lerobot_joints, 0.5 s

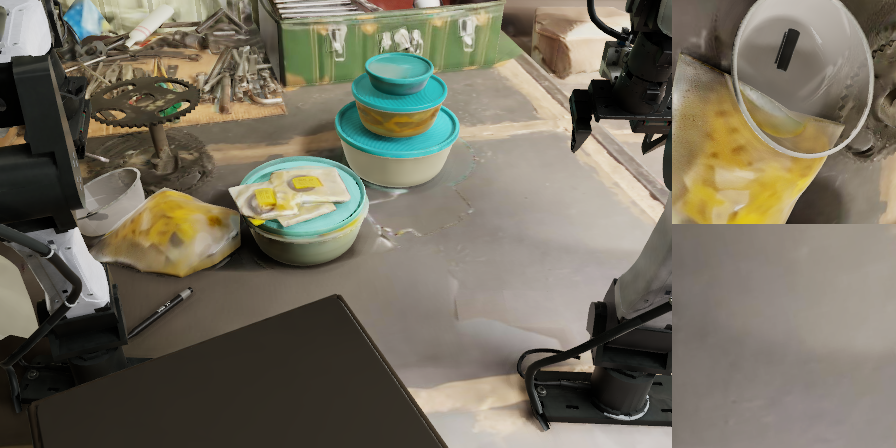R joints -8 74 73 -69 -2 -7, 277 -341 198, 35 0 -94, 0 -100 0, 91. L joints 21 65 65 -65 5 -76, 244 388 195, 43 7 -90, 89 10 44, 12. Camera -527 -4 643, 80 4 -59, 5 -100 0
{"right_j1.pos": -7.8, "right_j2.pos": 74.1, "right_j3.pos": 73.4, "right_j4.pos": -69.1, "right_j5.pos": -2.3, "right_j6.pos": -7.1, "right_grip.pos": 99, "left_j1.pos": 21.1, "left_j2.pos": 64.9, "left_j3.pos": 64.7, "left_j4.pos": -64.7, "left_j5.pos": 5.4, "left_j6.pos": -76.3, "left_grip.pos": 13}

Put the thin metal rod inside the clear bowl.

{"right_j1.pos": -7.8, "right_j2.pos": 74.1, "right_j3.pos": 73.4, "right_j4.pos": -69.1, "right_j5.pos": -2.3, "right_j6.pos": -7.1, "right_grip.pos": 100, "left_j1.pos": 24.8, "left_j2.pos": 98.4, "left_j3.pos": 77.4, "left_j4.pos": -61.7, "left_j5.pos": 9.0, "left_j6.pos": -104.4, "left_grip.pos": 0}
